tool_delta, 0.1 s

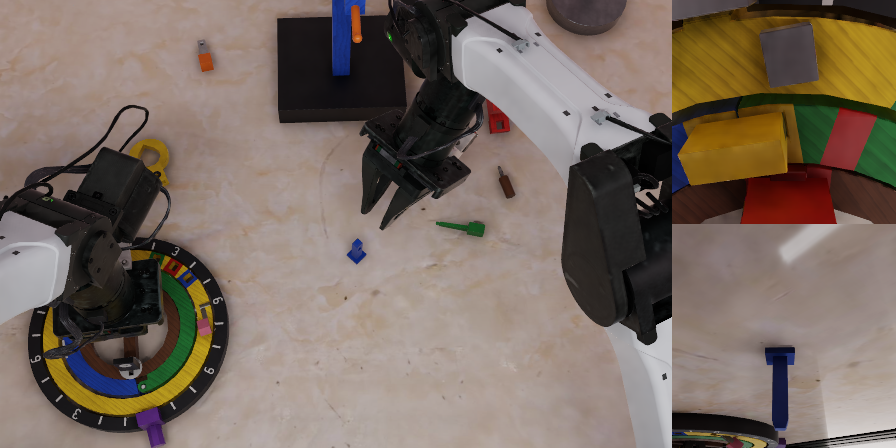R 49 770 337, -40 83 -40, 71 0 -70, 24. L -217 826 233, 0 100 0, 99 0 15, 12. Camera 845, 0 92 39, 100 0 0

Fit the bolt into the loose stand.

R501500500500500500501 L501500501500500504488
